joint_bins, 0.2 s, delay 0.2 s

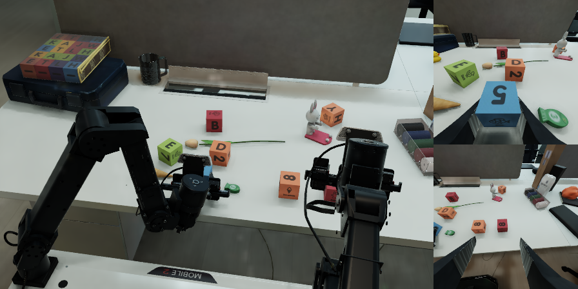R joints -6 17 32 -40 -1 0, 213 -317 195, 88 -6 -47, -7 -100 -1, 75. L joints -62 125 43 64 -59 -15, 332 17 32, 98 0 -19, 0 -100 0, 48. Camera -461 -166 762, 78 14 -61, 17 -98 0

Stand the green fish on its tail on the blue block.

128 128 128 128 128 128 221 123 93 121 95 132 132 168
